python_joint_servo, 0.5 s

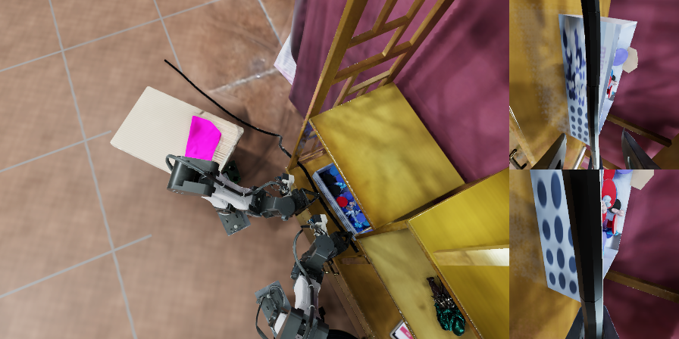R joints 38 84 21 34 32 -80, 329 -73 469, 92 6 -40, 39 12 91, 13. L joints -38 67 10 30 -26 -112, 282 89 467, 90 -16 -40, 42 11 90, 51. Camera 6 -12 1526, 13 26 -96, 90 -44 0
right.servo_j([0.669, 1.461, 0.367, 0.600, 0.559, -1.390])
right.gripper.move(0.013)
left.servo_j([-0.670, 1.162, 0.168, 0.530, -0.448, -1.962])
left.gripper.move(0.051)

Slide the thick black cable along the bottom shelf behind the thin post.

right.servo_j([0.669, 1.453, 0.368, 0.580, 0.572, -1.394])
right.gripper.move(0.000)
left.servo_j([-0.669, 1.162, 0.164, 0.527, -0.448, -1.962])
left.gripper.move(0.052)
